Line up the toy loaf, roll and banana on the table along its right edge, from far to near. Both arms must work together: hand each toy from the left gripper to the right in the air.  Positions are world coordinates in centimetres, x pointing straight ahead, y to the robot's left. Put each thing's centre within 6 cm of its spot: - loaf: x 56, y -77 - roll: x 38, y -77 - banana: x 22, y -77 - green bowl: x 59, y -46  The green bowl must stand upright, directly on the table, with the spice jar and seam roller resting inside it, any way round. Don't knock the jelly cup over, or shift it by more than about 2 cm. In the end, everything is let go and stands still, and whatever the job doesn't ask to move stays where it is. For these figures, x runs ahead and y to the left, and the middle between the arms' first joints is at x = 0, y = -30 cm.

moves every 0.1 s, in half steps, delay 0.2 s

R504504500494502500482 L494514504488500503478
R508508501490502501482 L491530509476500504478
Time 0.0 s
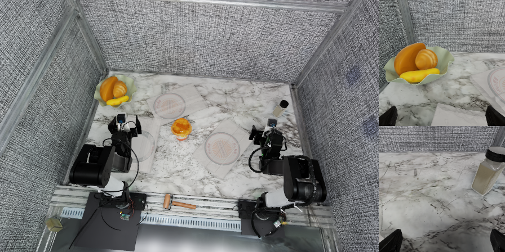C561 R604730373515535592599495486095 L433718381486513598599507513095

R521502509482504503490 L472534526459500509488
R531486520480508503500 L459530541445500512500
R546466531476512506500 L440526562427506513500
R554464534470512506500 L432534567409510512500
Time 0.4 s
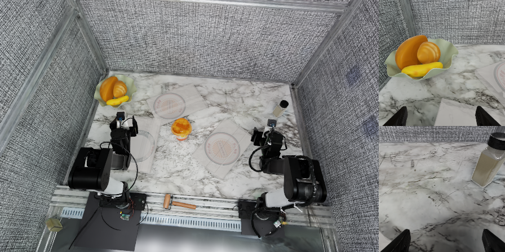C561 R605732373517542589599495484078 L430720383483522596598510515073

R567462537463514509500 L423544570396518507500
R573462539459514511500 L426558565386526498500
R569464537459512513500 L428566557385532488500
R562478534457510515500 L431558551388536478500
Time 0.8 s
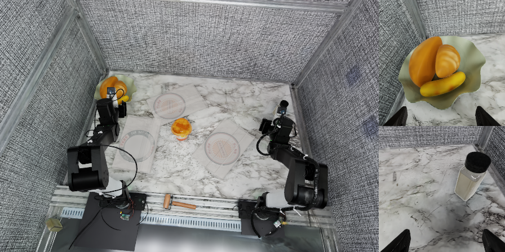C561 R618720383524551583597495475078 L412713404480553583597522509073

R548496521461508515500 L443544540404534475500
R537498515467506512500 L456534529420532471500
R523500508477502510500 L477528512442526478500
R517498509484502507500 L490524501461520483500
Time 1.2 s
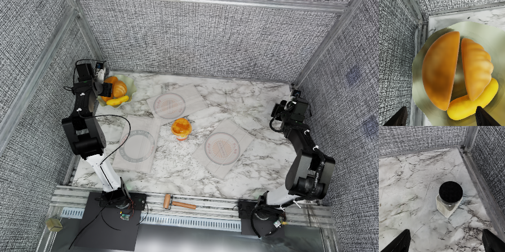C561 R627713390526562574595496470078 L397715422490579561598518492073

R508500503490500505500 L510528477469514486500
R504500502494500504500 L516524473477510488500
L518526469481508489500
R502496504 L514522477487506491500
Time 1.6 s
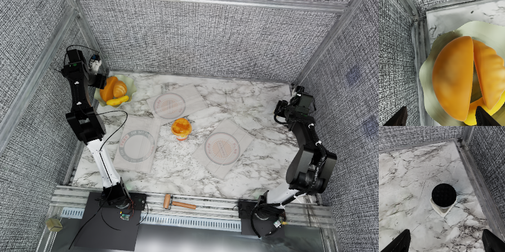C561 R630713391526568569595496468078 L392715427498587550598513483073

R502494506 L509516487491504493500
R503492508 L507514491493504492500
R503492508 L506512494496502494500
R502496504 L504510494
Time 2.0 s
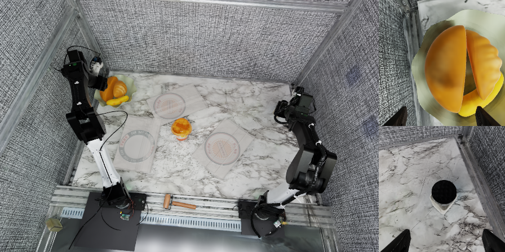C561 R630713391525569568595496469078 L394717424501589545598509480073

L502506496
L502504498
L500496500
L500494500
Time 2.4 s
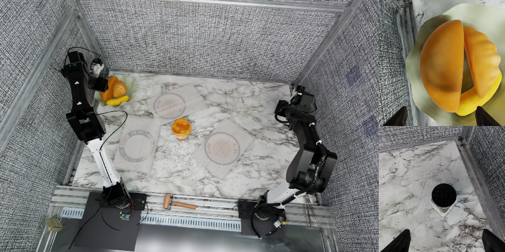C561 R630713391525569568595497469078 L395719424503590543598507479073

L498494500
L498490502
L498486504
L498486504
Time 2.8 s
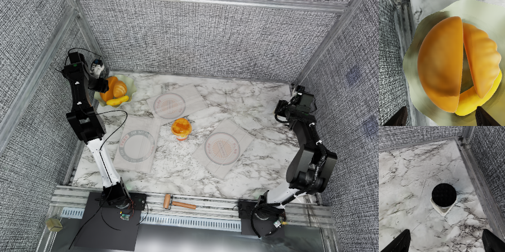C561 R630713391525569568595497469078 L395720423504591542598506479073

L498486502
L498488502
L498488502
L498488502
L500488500
L500488500
L500490500
L500492500
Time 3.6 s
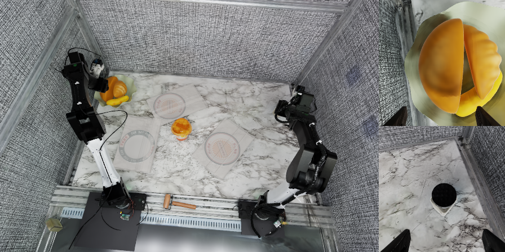C561 R630713391525569568595497469077 L395719424503590543598506479073

L500494500
hold
hold
hold
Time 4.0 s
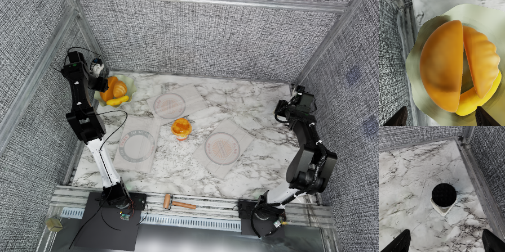C561 R630713391525569568595497469077 L395718424503590543598507479073

hold
R503506514502500498500
R508512528
R516532557
R522542583
R524544583506498498500
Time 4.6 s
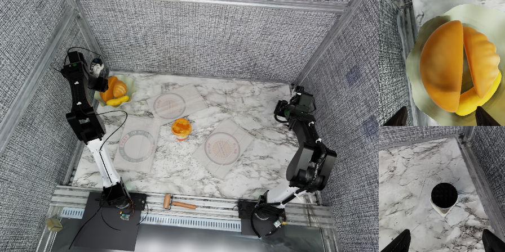C561 R631717394524570567595497469077 L395718424503590543598507479073

R519540573506498498500
R514522551508498497500
R509506541508498497500
R506494526508498497500
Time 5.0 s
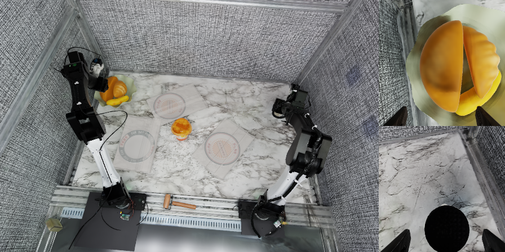C561 R634727404524572566595497469077 L395718424503590544598507479073

R503488518508498497500
R501488512506498498500
R501490510
R501490508
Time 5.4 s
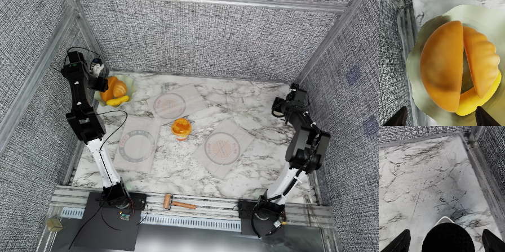C561 R635728406524570567595497469077 L395718424503590544598507479073

R501490508
R501492508
R500494506
R498498504502500498460
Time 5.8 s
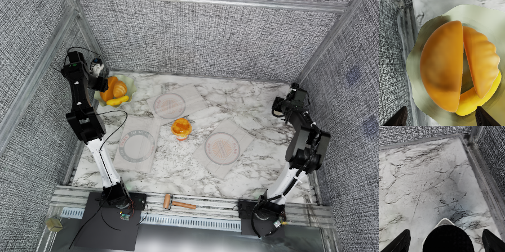C561 R635727407524570568595497469077 L395718424503590544598507479073

R498500502500500498460
R498502500500500500460
R500504498498500500461
R500504498498500500462
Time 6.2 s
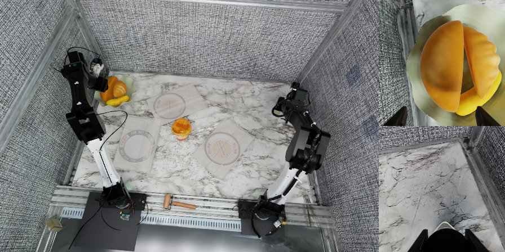C561 R635726408524568569595497469040 L395718424503590544598507479073

R498502500498500500462
R498502500500500500462
R500494496498500500490
R499486492496500500490
R484462495496496500490
R468438498496494500490
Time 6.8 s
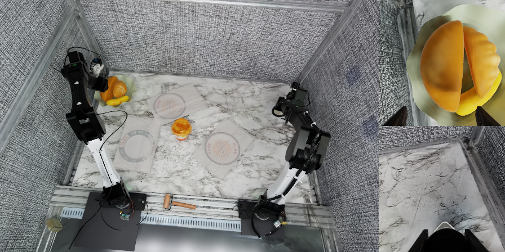C561 R635726408524569569595497469039 L394718424503590544598507479073

R426426509500484500490
R383414522506476498490
R343422527510468497490
R326424528514464497490
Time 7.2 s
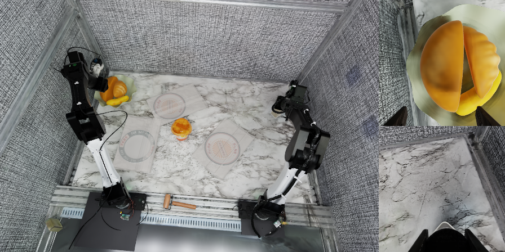C561 R630724408521573565596497473039 L394718424503590544598507479073

R330432528516464497490
R340440529518466499490
R370456527518472499490
R394472529520478501490
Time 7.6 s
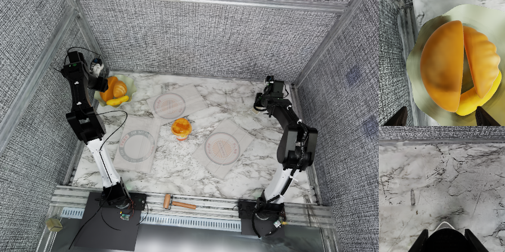C561 R602723412507574567600497494039 L394718424503590544598507479073

R438494526518488501490
R467516520514494501490
R489528511508498501490
R494528502
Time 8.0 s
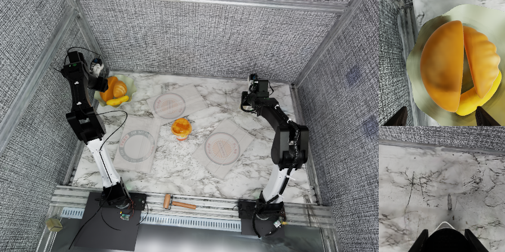C561 R585723416498570571600497505039 L394718424503590544598507479073

R494508502506500500490
R494506498
R494508496
R494508496
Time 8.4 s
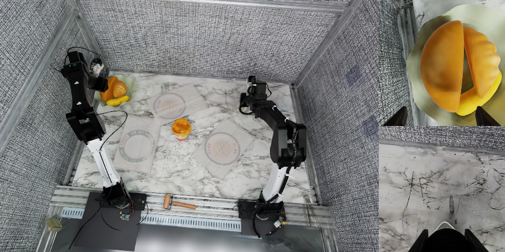C561 R585726416498569572600497505039 L394718424503590544598507479073

R494508496
R494508496
R494506494
R495508492
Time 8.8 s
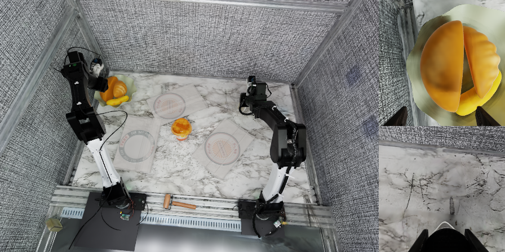C561 R585726417498568573600497506039 L394718424503590544598507479073

R497508492
R499506492
R499508492
R499508492
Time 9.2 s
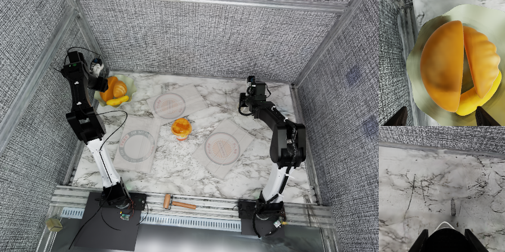C561 R584726417498567574600497506039 L394718424503590544598507479073

R499508492496500500538 L497512514502500504500
R499508492496500500538 L492522527507502508500
R499504490496500500533 L491558547507502512500
R502488498 L492598559505502512500
R506472498 L498622556498502506500
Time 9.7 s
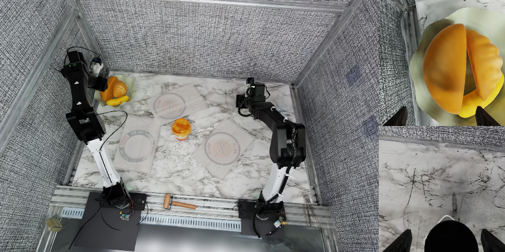C561 R584729414498571571600496507076 L393718426500588547597511480073

R505466492506500502500 L504640552492502501500
R507452483506500502500 L502634536488502499500
R507432479510500501500 L498614524488500499500
R506412474514500503500 L499584512490500499500
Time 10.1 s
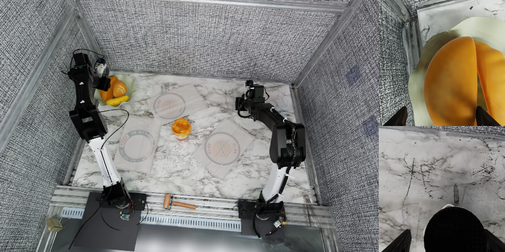C561 R584732412498573568600496507076 L393726433499587549597514479073

R504406470514500503500 L499556510
R496410466515500513500 L499544508
R486418467516500523500 L498546506
R477428463514500535500 L500550504
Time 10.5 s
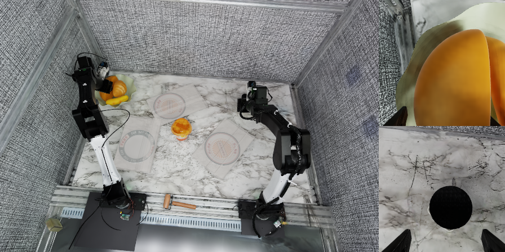C561 R584725406498573569600497507076 L393733434498588547597513479073

R473430464513502545500 L500554502494500498500
R470426468514502551519 L500552502494500498500
R468422470516502553519 L500542500494500498500
R470420474516502555510 L502528496494500498460
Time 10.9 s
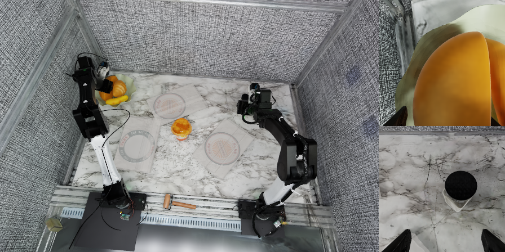C561 R580720398487571569599511507080 L393734435498588548597513479073

R472420476514504555500 L502514494496500500460
R472420478514502555500 L501492490498500500460
R470420476512500555500 L501474488502500502460
R470422474512498555500 L505438484506500502460
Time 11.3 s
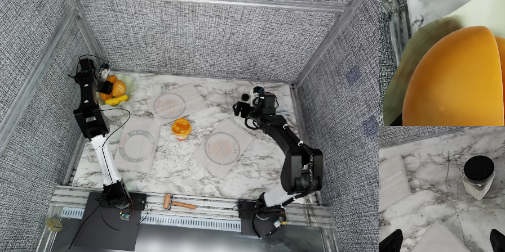C561 R574715390470566569593537505094 L393737436498588547597513478063

R468420474510498555500 L505402480510500503490
R468420474508496556500 L507356481521500507490
R468418474508494554500 L507310487533500508490
R468420472506494554500 L527290488547510509490
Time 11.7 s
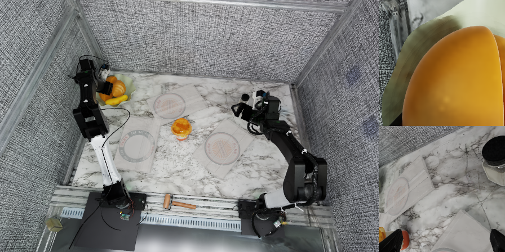C561 R569711384457559568582557503094 L393736434498589546597513479063

R468420470506492552500 L547290491557518508490
R468422468504490552500 L594322469563534506490
R470422468502488552500 L632344463569550505490
R470422468499486550500 L661364451571562505490
